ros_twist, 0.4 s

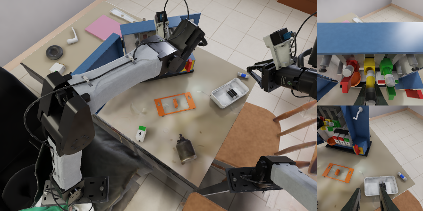R 283 -264 251, 74 35 -57, 43 -90 0, 30. L 415 10 212, 82 15 -55, 18 -98 1, 14. Camera -60 53 693, 46 -5 -88, -6 -100 2

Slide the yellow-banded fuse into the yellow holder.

right_twist: {linear: {x: 0.000, y: 0.000, z: 0.000}, angular: {x: 0.00, y: 0.00, z: 0.00}}
right_gripper: {position: 0.030}
left_twist: {linear: {x: 0.010, y: 0.002, z: -0.005}, angular: {x: 0.00, y: 0.00, z: 0.00}}
left_gripper: {position: 0.000}
